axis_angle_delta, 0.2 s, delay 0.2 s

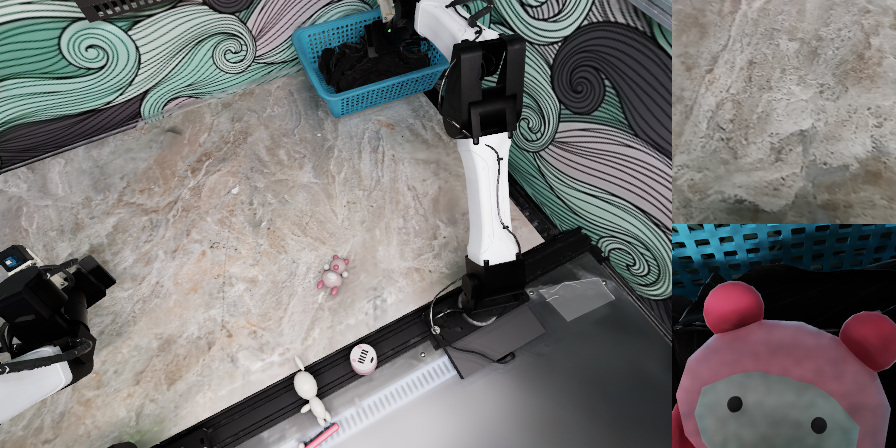R 611 -446 119, 62 -11 -77, -18 -98 0, 77. L 369 354 70, 81 24 -53, 28 -96 -2, 94. Camera -39 4 700, 41 -20 -89, -44 -90 0

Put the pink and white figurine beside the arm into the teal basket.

right position: -7.6 4.7 5.4; rotation: -0.29 -0.47 0.84 4.3; gripper: 7.8
left position: 0.0 0.0 0.0
